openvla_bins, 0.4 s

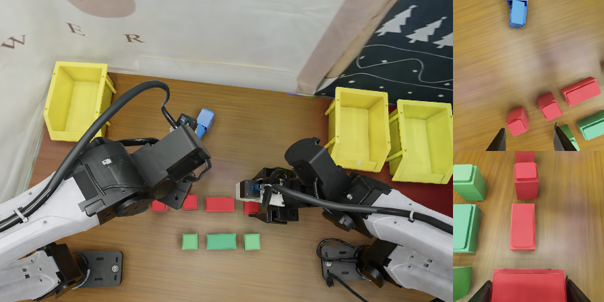R 58 102 678, -70 19 69, 0 -96 27, 63. L -102 50 606, 9 4 100, 91 40 -10, 41. Camera 728, 1 -27 -96

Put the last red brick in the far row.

128 129 129 128 129 129 61 128 128 128 128 129 128 112
